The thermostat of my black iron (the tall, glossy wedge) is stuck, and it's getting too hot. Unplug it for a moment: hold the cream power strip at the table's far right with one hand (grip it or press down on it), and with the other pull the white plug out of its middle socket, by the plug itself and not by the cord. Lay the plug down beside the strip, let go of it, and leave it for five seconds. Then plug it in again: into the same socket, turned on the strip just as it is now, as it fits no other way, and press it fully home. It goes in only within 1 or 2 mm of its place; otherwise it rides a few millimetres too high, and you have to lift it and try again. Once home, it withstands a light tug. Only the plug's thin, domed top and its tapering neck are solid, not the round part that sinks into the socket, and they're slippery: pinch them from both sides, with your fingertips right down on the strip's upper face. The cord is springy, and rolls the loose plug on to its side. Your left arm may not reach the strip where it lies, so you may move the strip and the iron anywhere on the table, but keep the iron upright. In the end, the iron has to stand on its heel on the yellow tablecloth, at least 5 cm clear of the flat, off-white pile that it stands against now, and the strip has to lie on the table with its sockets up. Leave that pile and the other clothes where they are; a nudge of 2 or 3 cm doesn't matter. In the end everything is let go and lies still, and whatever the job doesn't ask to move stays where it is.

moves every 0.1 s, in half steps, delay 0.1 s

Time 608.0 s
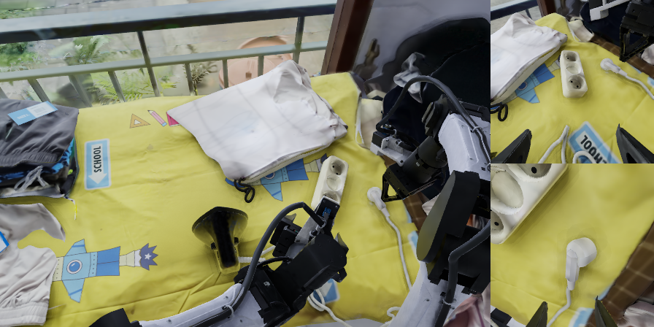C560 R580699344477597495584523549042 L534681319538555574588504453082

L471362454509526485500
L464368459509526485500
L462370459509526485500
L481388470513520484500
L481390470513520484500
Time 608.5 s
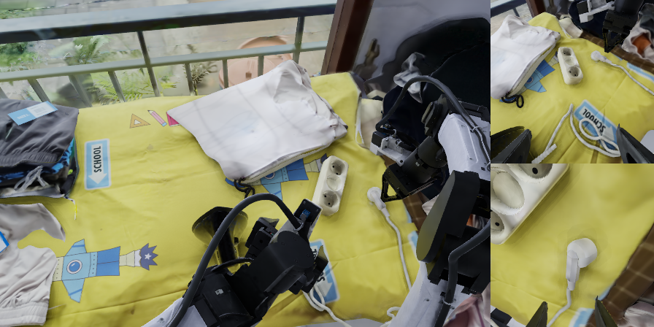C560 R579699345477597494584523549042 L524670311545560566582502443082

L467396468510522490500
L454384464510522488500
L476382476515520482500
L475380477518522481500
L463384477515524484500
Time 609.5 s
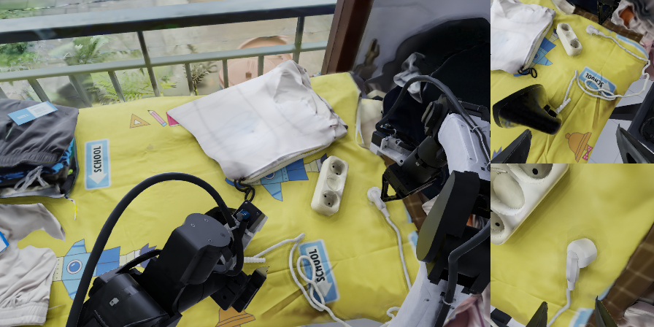C560 R579699345477597495584522549042 L499658300548573549575496433082

L437392499518488489500
L438398504520488491500
L436400505522488492500
L430406508522488492500
L432410506521490494500
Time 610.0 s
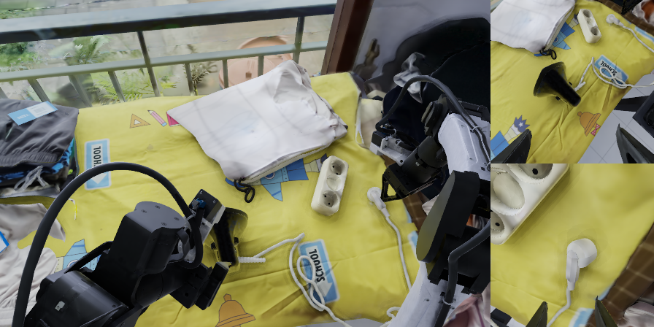C560 R579699345477597495584522549042 L482654300537579549584495445082

L457412505526496492500
L469416505528500493500
L469420503525500494500
L469420505525500496500
L477420506527502497500
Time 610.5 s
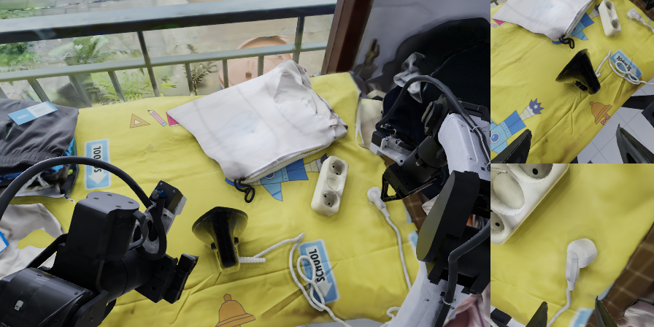C560 R579699345477597495584522549042 L472653300532581549588494452082

L483424507527502497500
L487430506527504497500
L489430506527504497500
L489432506527504497500
L489430506527504497500
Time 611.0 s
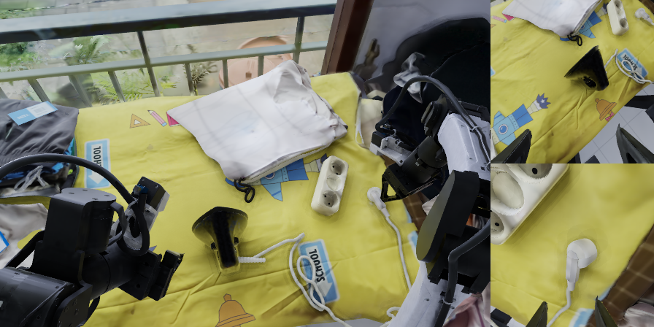C560 R579699345477597494584523549042 L467651300529582549589495456082

L491432507527504499500
L497432506527504499500
L501432506529506499500
L503434507529506497500
L503434505529506497500
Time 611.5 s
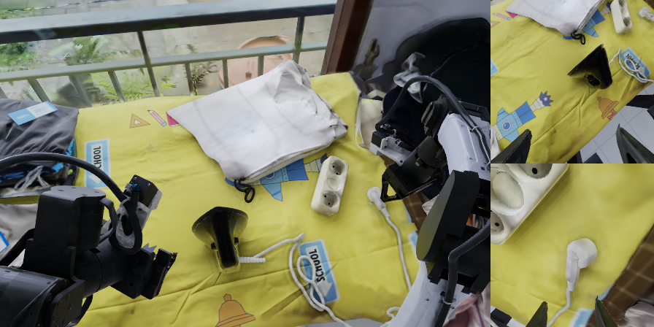C560 R579699345477597494584523549042 L465651300528582549590495457082

L505434505529506497500
L505434505529506497500
L506442503525504498500
L504462501516504499500
L504484503508502499500
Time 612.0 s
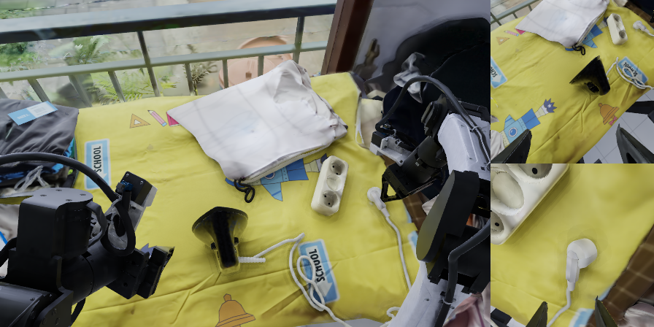C560 R579699345477597494584523549042 L465643301530576557589498455082

L502498502
hold
hold
hold
R496504497506504487500
R490508496513510474500
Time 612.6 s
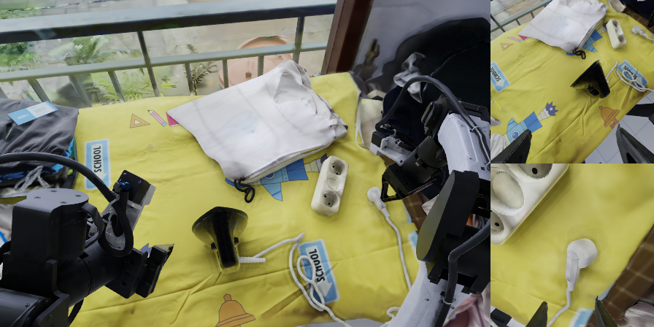C560 R579700345478597495584521549042 L465643301531575558589499455082

R486506487516514464500
R489490482519520459500
R497484483522524455500
R501488480520526455500
R504494478518526454500
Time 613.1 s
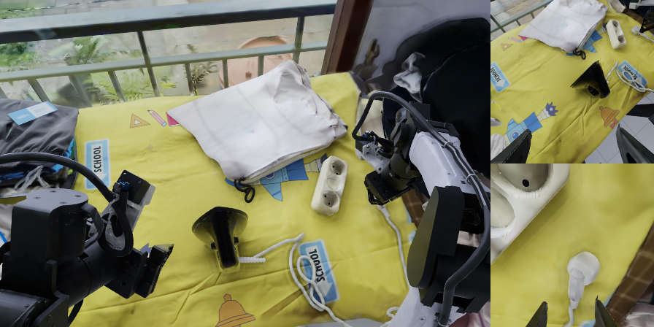C560 R574704346499600508589497546042 L465643301531575558589499455082

R506494479518528454500
R509492481520528455500
R511490484522528455500
R515486484518524465500
R515486484518524465495
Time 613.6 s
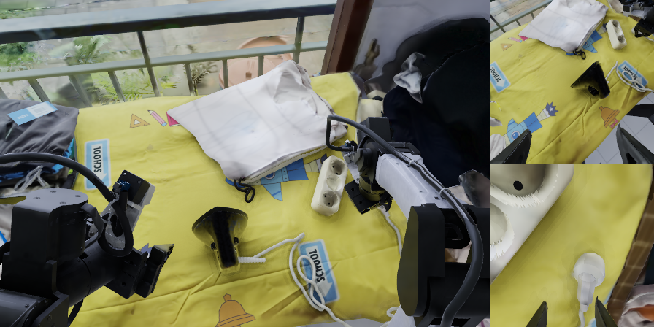C560 R570707344527595517588469535042 L465643301531575559589499455082

R514484488523524461495
R512484488520520467500
R518480487516516476500
R524478490513512486500
R520478491510510490500
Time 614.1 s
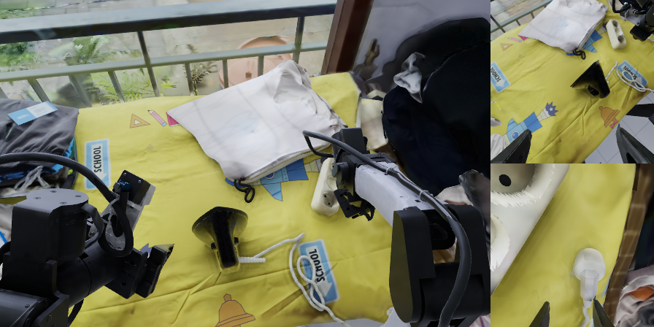C560 R570708343542588520584454527038 L465643301531575558589499454082

R515478495509506493500
R513480494509506493500
R509484495509504495500
R507492495505504497500
R503498496
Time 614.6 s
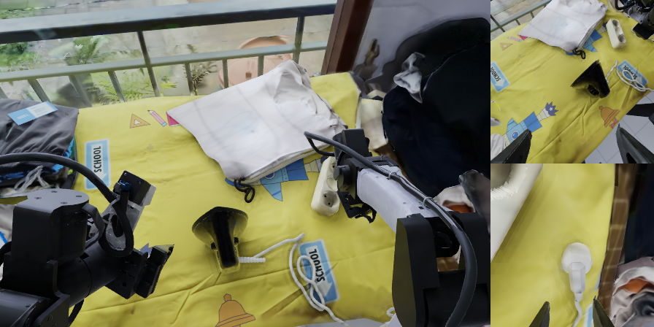C560 R572705343545586523584450522038 L465643301531575558589499454082

hold
hold
hold
R506510503
R511516506
R515520509
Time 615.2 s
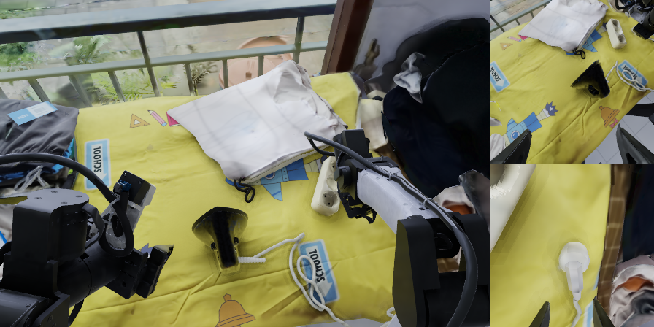C560 R572705344546585525584449521038 L465643301531575558589499454082

R515524505
R514528500
R514534498492498501500
R513538498492498501500
R515540496490498500500
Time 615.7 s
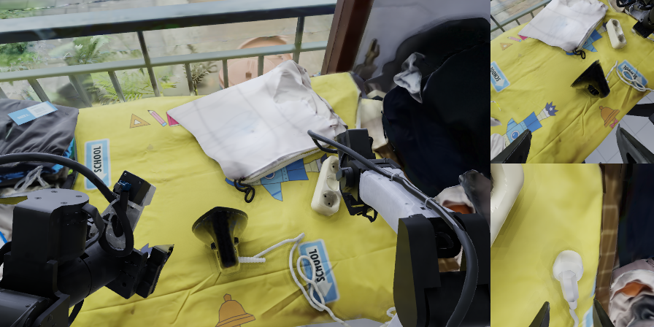C560 R574706345546584528584448518038 L465643301531575558589499454082

R511538496490496500500
R509532495490496500500
R507528493490498500500
R505526493490498500500
R505526495489498502500
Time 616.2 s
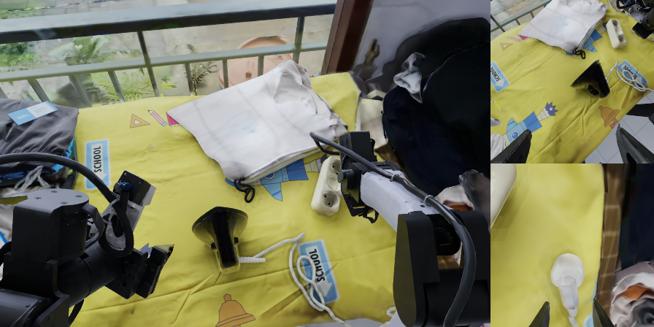C560 R575707346546584528583448519038 L465643301531575558589499454082

R505526495489498502500
R505520497492498501500
R500510500
R498504502
hold
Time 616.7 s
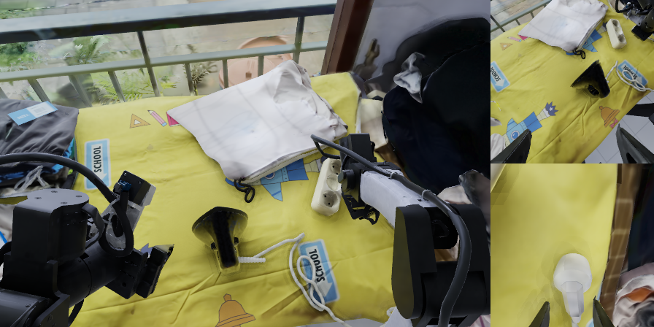C560 R575710345546585524583449522038 L465643301531575558589499454082

hold
hold
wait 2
R502500502
hold
hold
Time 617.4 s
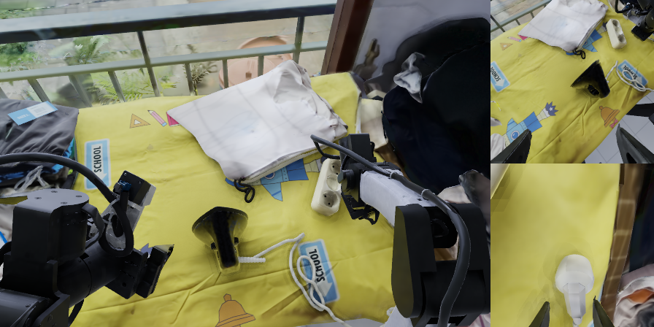C560 R575711345546586524583449522038 L465643301531575558589499454082

hold
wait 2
R500500500500500500462
R500500500500500500462
R498500500500500502476
R498500500500500502476
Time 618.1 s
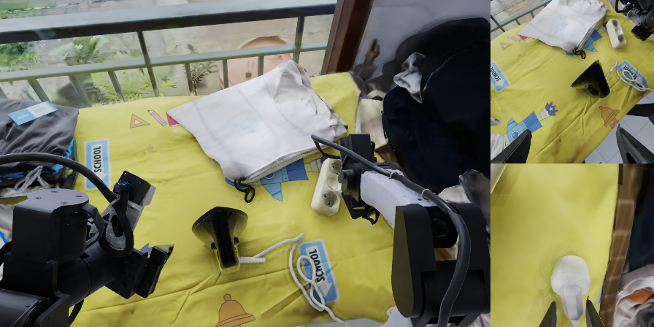C560 R575711345546586524583449522025 L465643301531575558589499454082

R498500500500500500476
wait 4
R500474500
R500446500
R497428508504500503490
R495416519512500502490
R487422528511496516490
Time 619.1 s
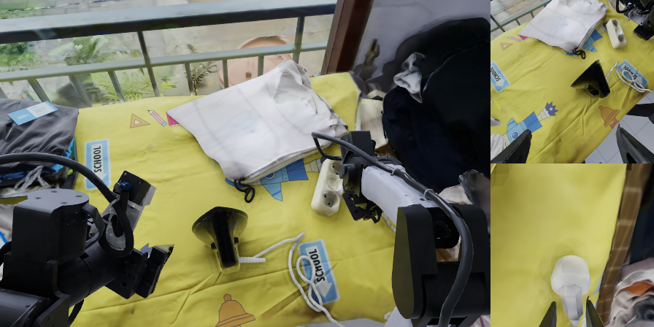C560 R575706342545588518584452526025 L465643301531575558589499454082

R479434527505490527490
R469452527500488536490
R461462526499484542490
R455474527496482544490
R453486522494480546490
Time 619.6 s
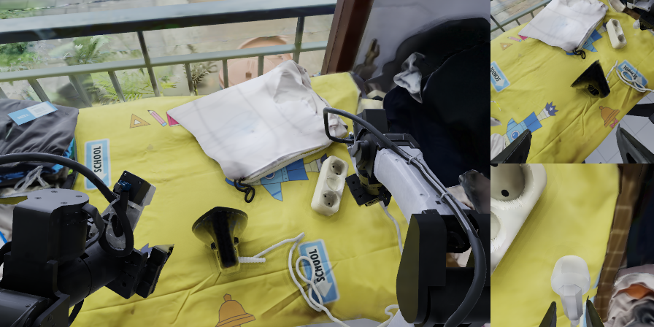C560 R570699345524596516591472531025 L465643301531575558589499454082

R452494522490480545490
R452496520490480547490
R452492522492480547490
R452490522492480547490
R452490522492480547490
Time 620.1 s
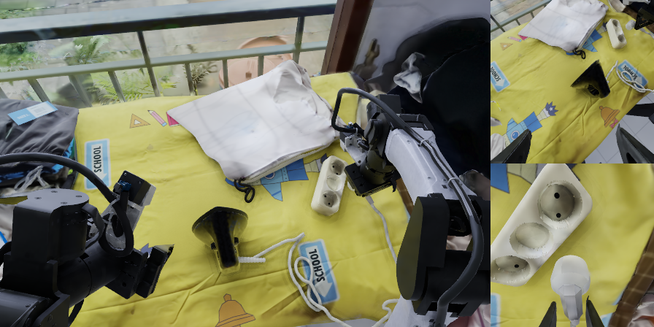C560 R563698348496600507591501540025 L465643301531575558589499454082

R454490520494480546490
R464490518498484536490
R469492515501488529490
R473496514502490525490
R480496511501492520490
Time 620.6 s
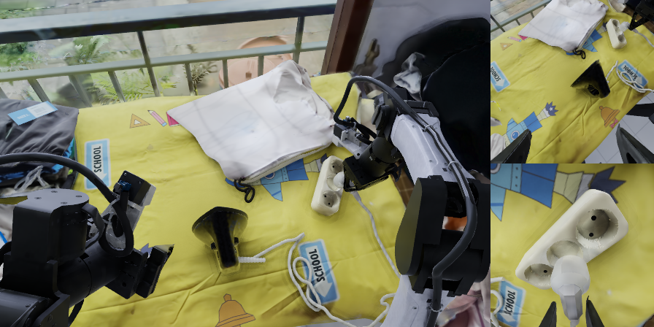C560 R558699350475597501586522547025 L465643301531575558589499454082

R488500510502494514490
R492504509503496509490
R494506509503496505490
R495504505
R495502505
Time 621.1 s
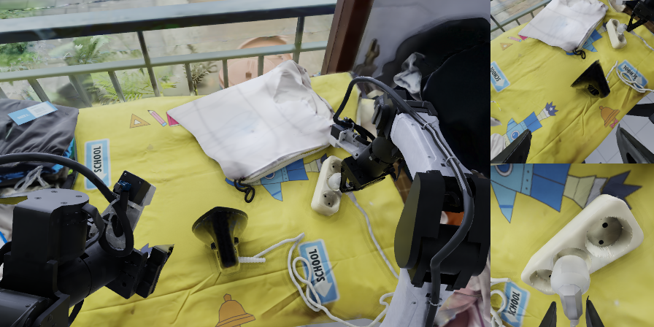C560 R557701350471596499584526548025 L465643301531575558589499454082

R495500503
R495500503
R495498503
R495500503
R495500503
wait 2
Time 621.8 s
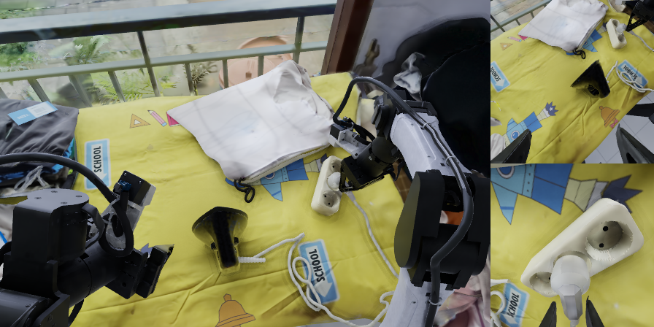C560 R556701350470595499583527549025 L465643301531575558589499454082

hold
hold
hold
R500502500502506500490
R498504500502510500490
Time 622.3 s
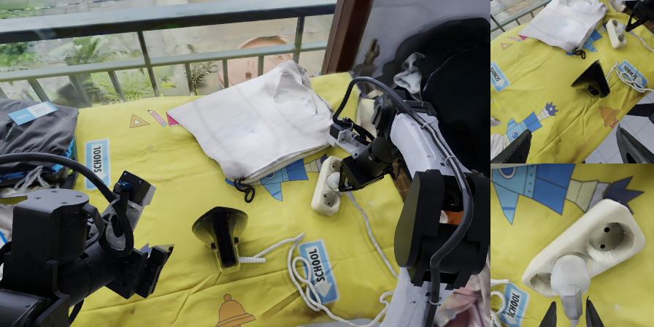C560 R556701351470595500583526549025 L465643301531575558589499454082

R497508493498514502490
R496506489496516501490
R495500491498514502490
R496498489498510500490
R497494491498508500490
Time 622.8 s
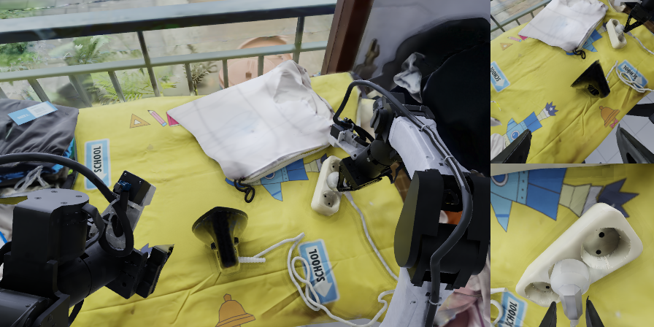C560 R556703351469595502585527545025 L465643301531575558589499454082

R497492491
R497492491
R497492491
R497492491
R499492494
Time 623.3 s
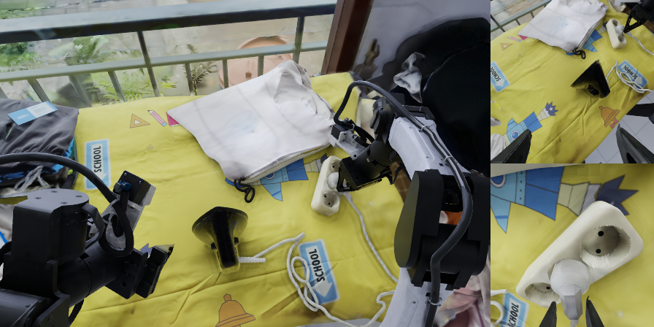C560 R556703351469595502586527543025 L465643301531575558589499454082

R501492496
R500494498
R500494500
R502494500
R502494500
